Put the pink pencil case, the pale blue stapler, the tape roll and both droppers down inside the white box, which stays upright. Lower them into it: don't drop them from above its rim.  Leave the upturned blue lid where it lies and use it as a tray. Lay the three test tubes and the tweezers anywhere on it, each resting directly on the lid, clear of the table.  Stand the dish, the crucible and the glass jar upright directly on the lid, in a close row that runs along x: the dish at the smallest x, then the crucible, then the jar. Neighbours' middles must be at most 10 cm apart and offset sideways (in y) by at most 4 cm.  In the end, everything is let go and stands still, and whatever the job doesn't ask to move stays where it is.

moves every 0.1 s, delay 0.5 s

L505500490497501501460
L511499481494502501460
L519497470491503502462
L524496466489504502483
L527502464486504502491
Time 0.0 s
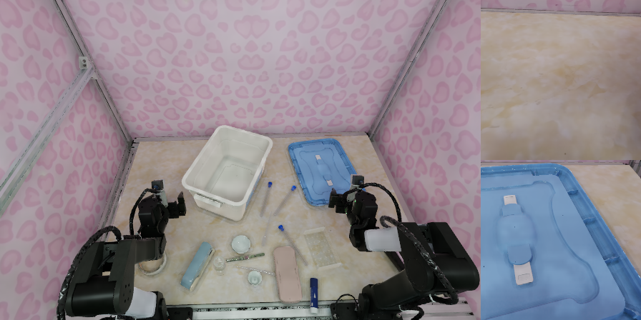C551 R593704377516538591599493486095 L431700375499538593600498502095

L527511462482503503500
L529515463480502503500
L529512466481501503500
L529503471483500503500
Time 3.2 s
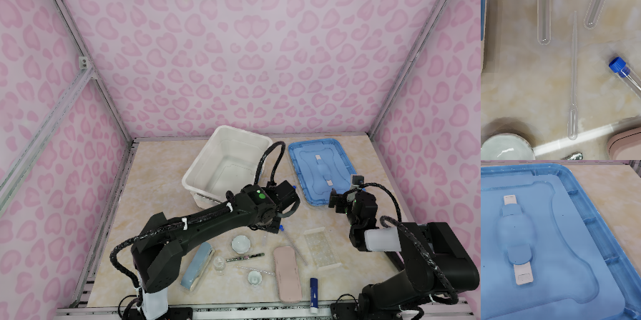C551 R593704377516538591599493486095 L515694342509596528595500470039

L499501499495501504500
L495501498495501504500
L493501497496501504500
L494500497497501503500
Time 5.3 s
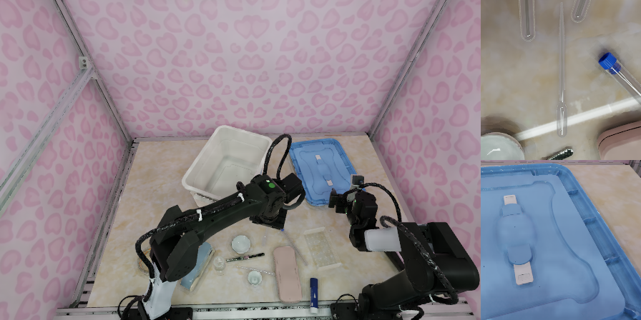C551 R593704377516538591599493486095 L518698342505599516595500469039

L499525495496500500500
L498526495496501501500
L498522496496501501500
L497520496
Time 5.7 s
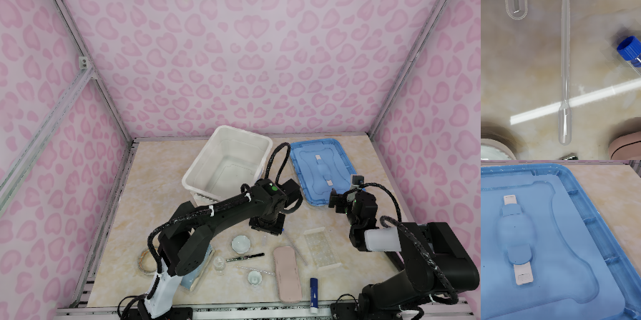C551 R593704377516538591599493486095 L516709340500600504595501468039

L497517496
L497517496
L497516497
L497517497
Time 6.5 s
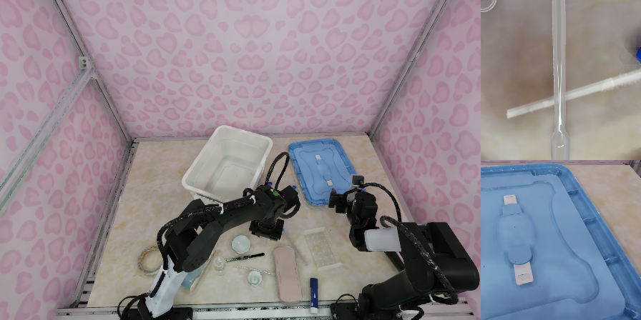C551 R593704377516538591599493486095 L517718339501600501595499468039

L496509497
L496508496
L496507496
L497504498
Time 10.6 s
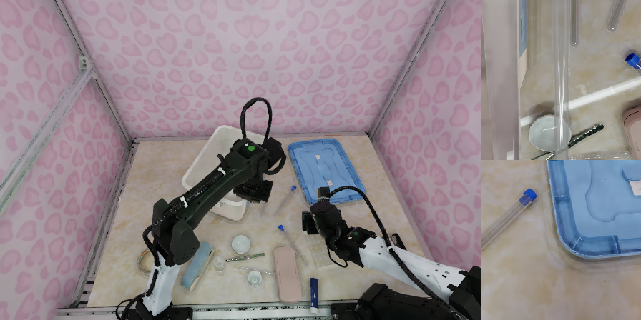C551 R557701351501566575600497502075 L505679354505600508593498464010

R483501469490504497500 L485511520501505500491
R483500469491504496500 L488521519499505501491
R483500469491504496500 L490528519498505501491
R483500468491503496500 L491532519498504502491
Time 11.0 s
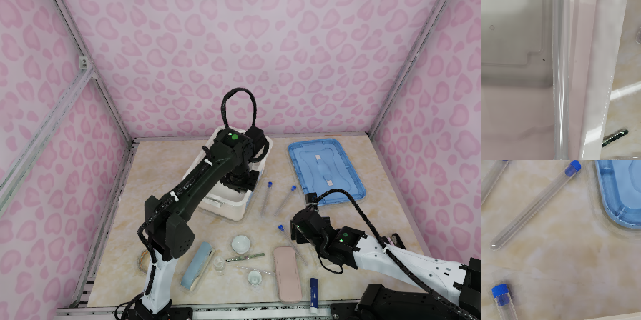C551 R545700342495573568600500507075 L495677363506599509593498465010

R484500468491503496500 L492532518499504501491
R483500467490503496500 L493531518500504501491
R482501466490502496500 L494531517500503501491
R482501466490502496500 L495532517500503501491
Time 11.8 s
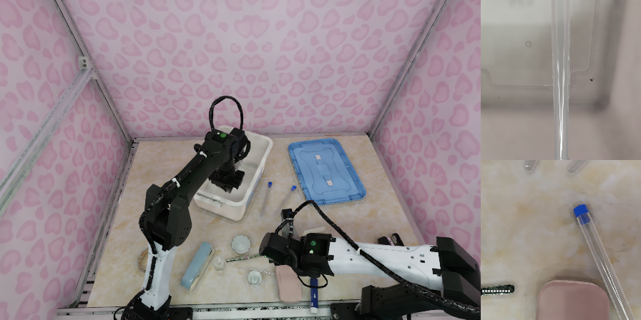C551 R525699323493584554599502510075 L485694372501600501592499461011

R496502478493502494500 L501521510
R498502479494502494500 L503519508503502499491
R494501478494501494500 L502520507
R498501483496500494500 L502515506
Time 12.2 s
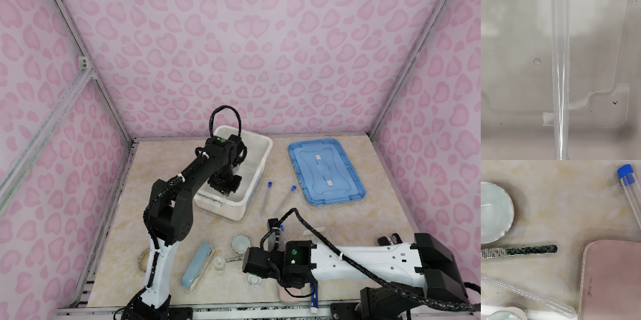C551 R515698313491589546599504512075 L482706375499600498592500460011

R501501486496501494500 L502513506
R503501488497501494500 L502510506
R501502487497500494500 L501510504
R502502488497500494500 L501510504
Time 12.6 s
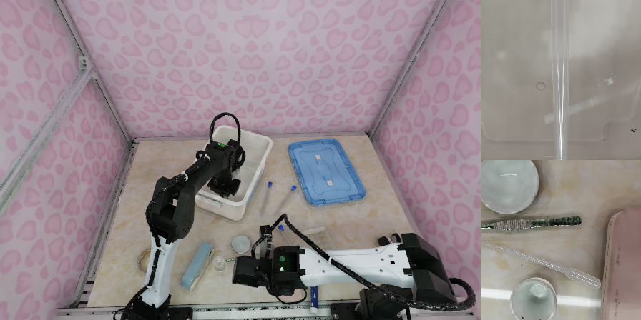C551 R510698306491591540599505511075 L482713376500600498591500459011

R503502489498500494500 L501510503
R503501490498500494500 L501509504
R503501490498500494500 L500509503
R503502490498500494500 L500508503
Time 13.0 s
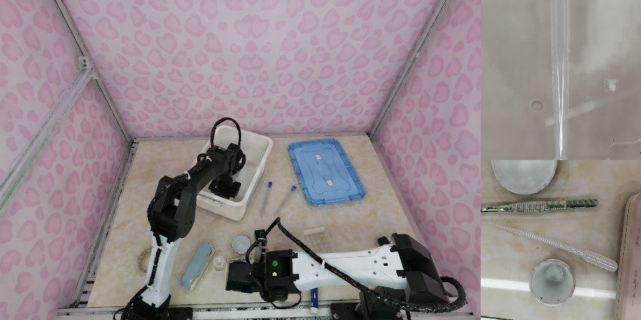C551 R507698303491592537599505511075 L482717376500600499591500459010

R506502493499501494500 L500506503
R508502495500501494500 L501503503
R509502496500500494500 L501501503
R509502497500500494500 L501501502
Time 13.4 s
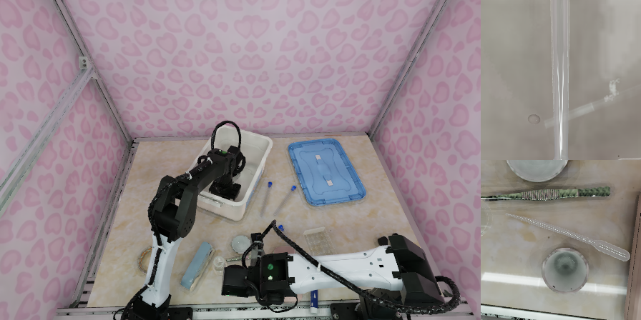C551 R504697301491593535599506512075 L482720377500600499591500459010

R508502497500500494500
R509502497500500494500
R508501498500500495500
R506501499500500496500
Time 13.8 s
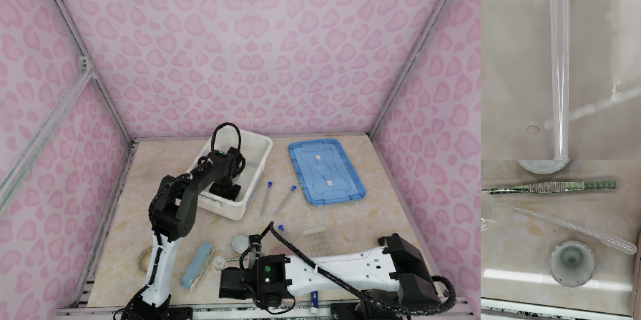C551 R504697300491594534599506511075 L482721377500600499591500459010

R504500500
hold
hold
hold
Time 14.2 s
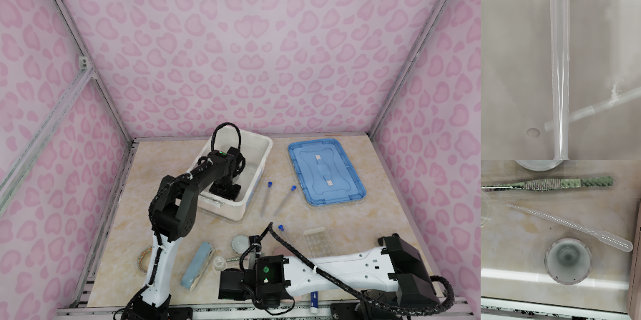C551 R505698299494594534599503511075 L482721377500600500591500459010

hold
hold
L499500500499500501516
L499500500499500501516
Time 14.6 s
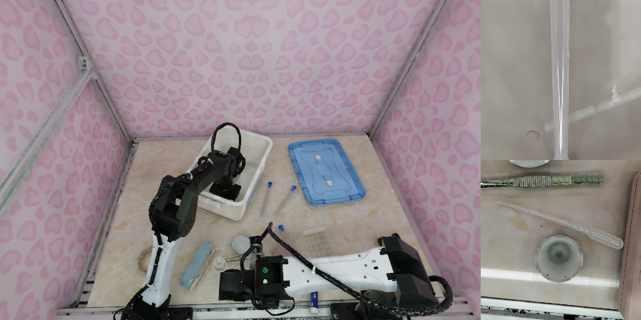C551 R506698299496594534599500511075 L482721377500600500591500458010

L499499500500500501514
L500496501
L500496501
L500496502
R499504503 L500481502
R498508507 L500467501
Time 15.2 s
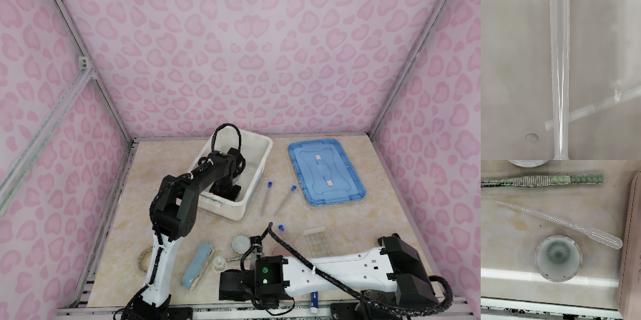C551 R506698299496594533599500511075 L482722377500600499591500458025

R498513510 L500455501502500499500
R499517512 L499448498503499498500
R501519513 L497448494503499498500
R501520513 L497442492505500497500
R500520513 L497437492507500496500
R500520512 L497441492508500496500
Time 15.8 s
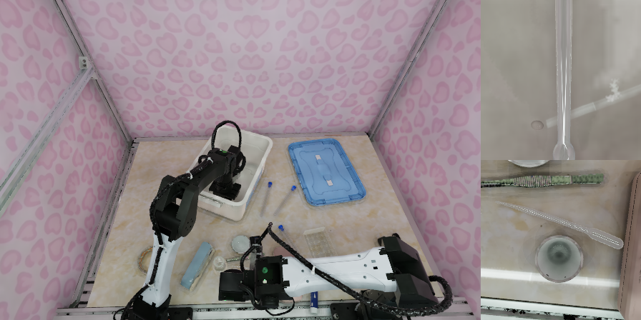C551 R505698299495594534599501511075 L482717378499600499591500458026

R501521511 L496441490508500495500
R501522509 L495443488509500495500
R501521508 L495447488508500495500
R501521506 L494448485509500495500
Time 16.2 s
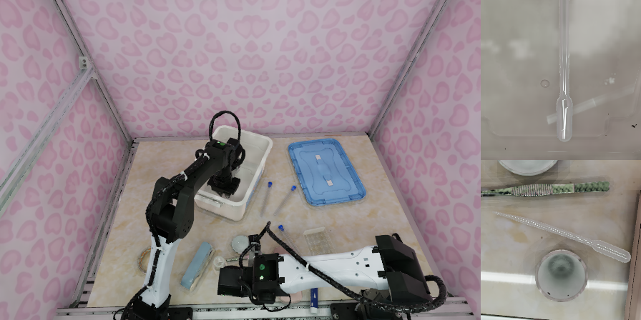C551 R505703302496594534599501510075 L481706376500600500591500458026

R501520505 L493453483508500495500
R501519504 L493458483508500496500
R502517504 L494466484506500497500
R502515503 L494475484505500497500
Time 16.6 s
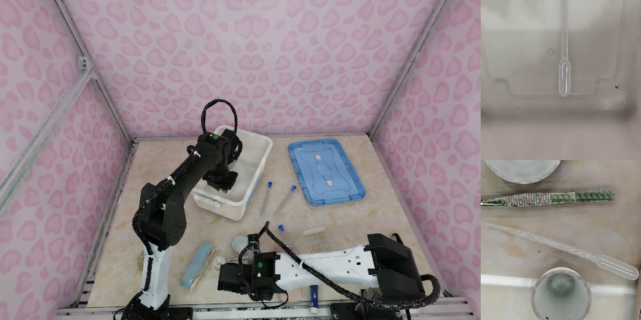C551 R505708305496594534599500511075 L480692373502600506591500458026

R503514503 L494482486504499498500
R503514503 L494485487503499498500
R504513503 L496484490504499497500
R504512503 L496485491504499497500
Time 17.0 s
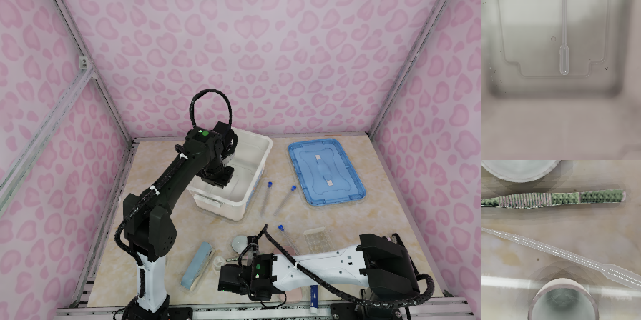C551 R504713305496594534599500511075 L478679369506599513591500458026

R504511503 L497486491504500498500
R504511503 L497485491504500497500
R505512503 L497486491504500497500
R506510503 L497488492504499498500
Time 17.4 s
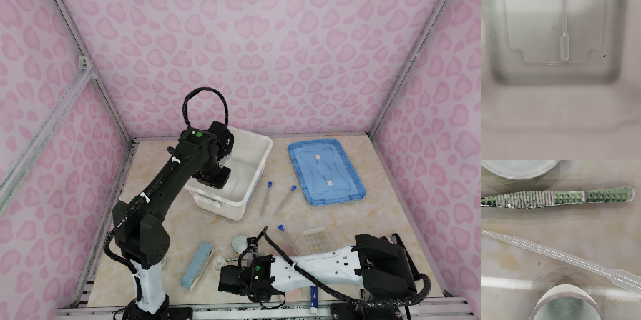C551 R504715305495594534599501511075 L476676365506599514591500458026

R506508503 L499489495503500498500
R505507503 L500491497503500498500
R505506503 L500492498503499498500
R506506503 L501492499503499498500
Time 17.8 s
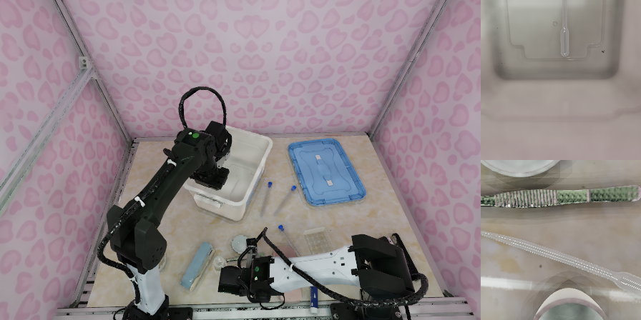C551 R504717305495594534599501511075 L475674363507599515591500458026

R505506502 L500492499503499498500
R503504501 L500493499503499498500
L500494499503499498500
L501497501
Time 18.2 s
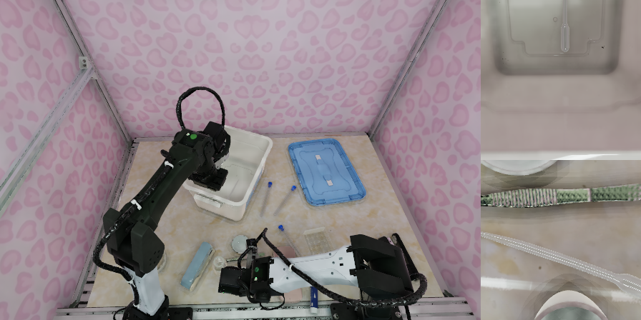C551 R504718305495594534599501511075 L475673362507599515591500458026

L502500503
L502502503
L502503502
L501503501
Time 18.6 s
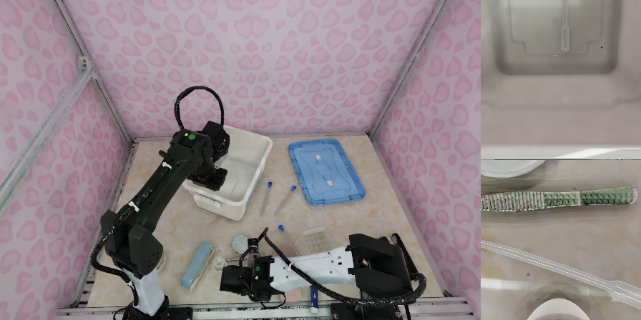C551 R505719306496594534599500511075 L474671361508598517591500458026

L500502501
L500502500
hold
hold
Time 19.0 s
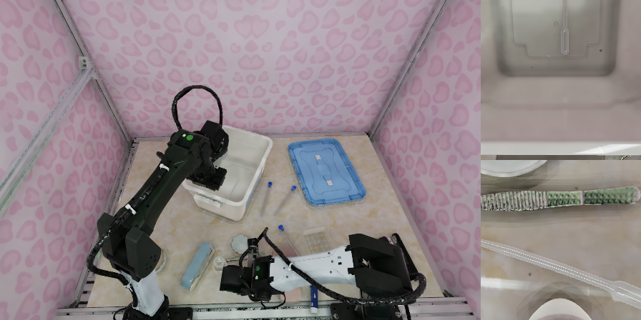C551 R505719306496594534599500512075 L474671362509598519591500459026

R500500500500500500460
R500500499500500500460
R500500500500500500460
R500499500500500500460
R500499500500500500460
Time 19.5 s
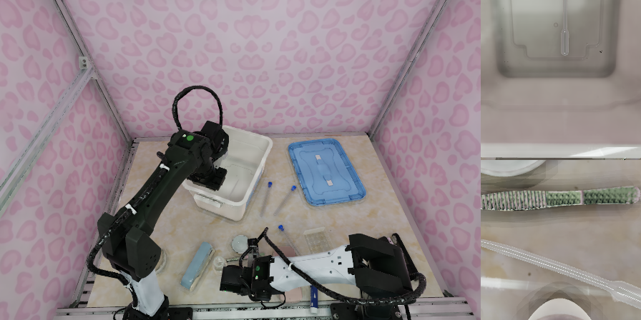C551 R505719306496594533599500512075 L474671362509598519591500459026

R500500500500500500460
hold
hold
hold
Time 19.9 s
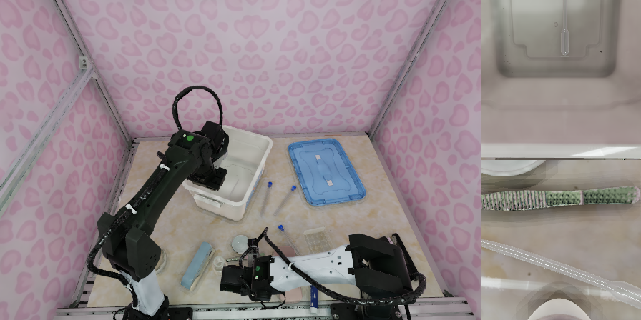C551 R505719306496594533599500512044 L474671362509598519591500459026

hold
R502483502
R504466504
R510456514
R513448524500500503490
R519452532500499503490
R522461533
R523471532499497501490
R523476531499496501490
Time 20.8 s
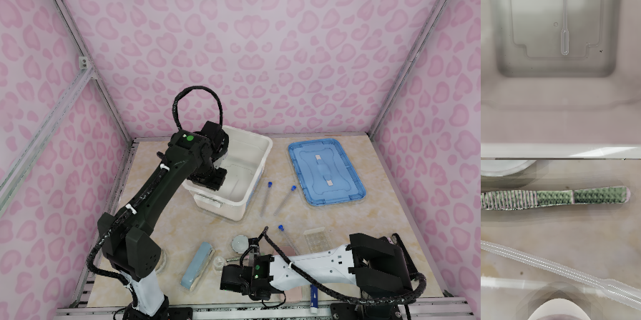C551 R507716307499595533599498511044 L474671362509598519591500459026

R523479532500496501490
R524481532500496501490
R525484532500495501490
R525486532500495501490
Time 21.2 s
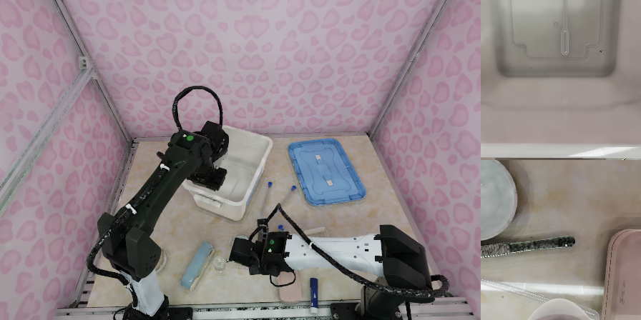C551 R514706318499595532600498508044 L474671362509598519591500459026

R526488531500495501490
R524488531501495501490
R523488532501495502490
R522487533502495503490
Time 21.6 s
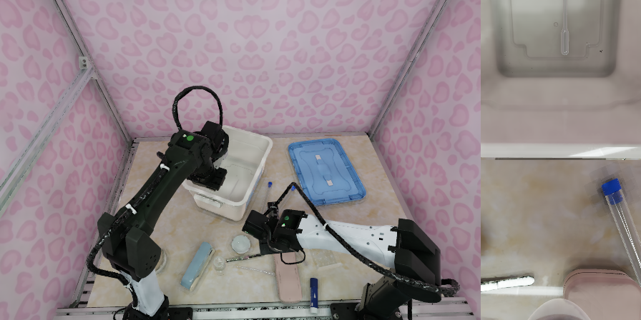C551 R523703330500595530600498507044 L474671362509598519591500459026

R521486535503495503490
R519485537504494504490
R517485539504494504490
R516484542505494504490
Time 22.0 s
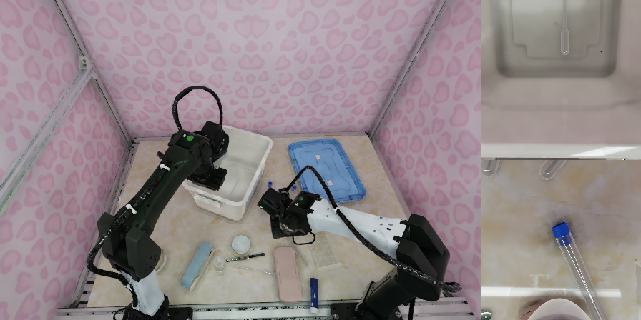C551 R534702340503596527600495506044 L474671362509598519591500459026

R516485543505494504490
R517489543504494503490
R518490542504495503490
R518490543505495503490
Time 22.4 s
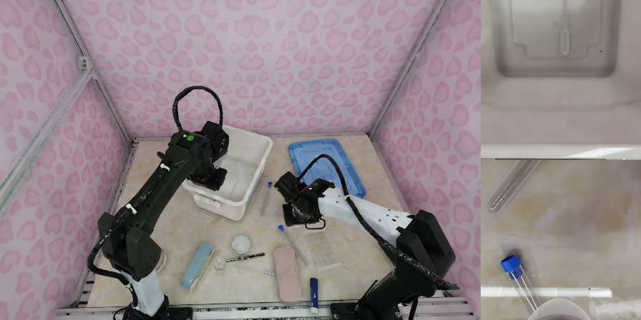C551 R544702350503597525600495506044 L474671362509598519591500459026

R518489543505495503490
R519488543506494503490
R520488544506494503490
R521489543506495503490
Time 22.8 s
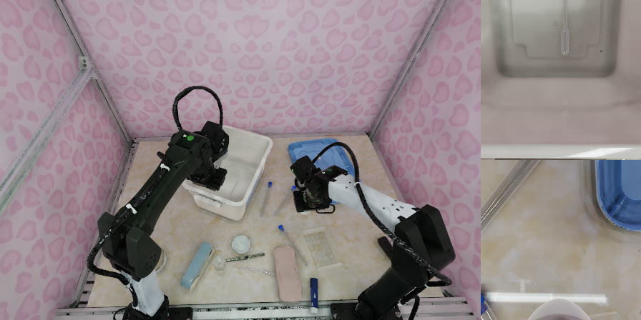C551 R554701361502597525600496507044 L474671362509598519591500459026

R521489543506495503490
R521490543506495502490
R522490543506495502490
R523490542506495502490
